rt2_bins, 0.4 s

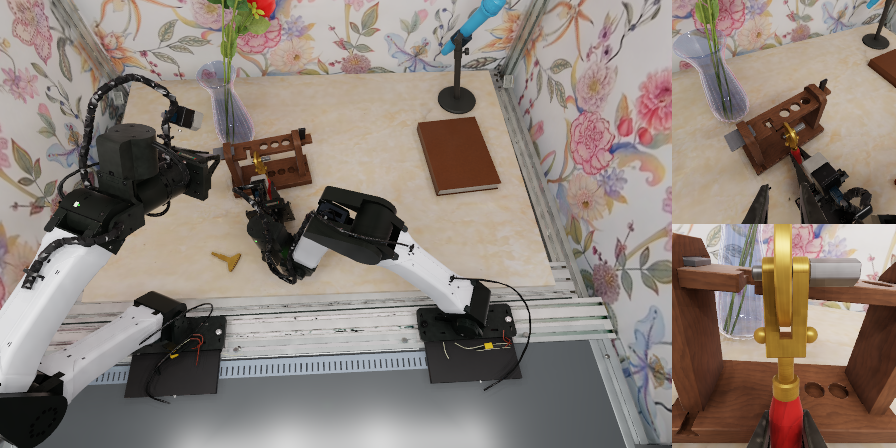R 335 120 53, 99 13 -6, 13 -99 10, 18. L 256 187 271, 78 -36 -51, -41 -91 1, 22. Camera -191 -34 829, 47 -1 -88, -4 -100 -1

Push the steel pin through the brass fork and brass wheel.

0 129 133 129 130 124 128 255 128 128 128 128 128 128 196
